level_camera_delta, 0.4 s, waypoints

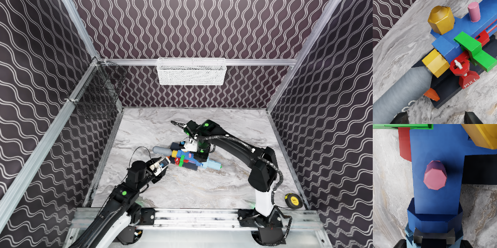R 74 738 360, -1 100 0, 29 0 96, 45. L -124 743 327, 49 47 73, 61 41 -68, 51. Camera 890, 0 79 62, 100 0 0

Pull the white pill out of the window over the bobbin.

R500500500500500500499 L483475500519537531501
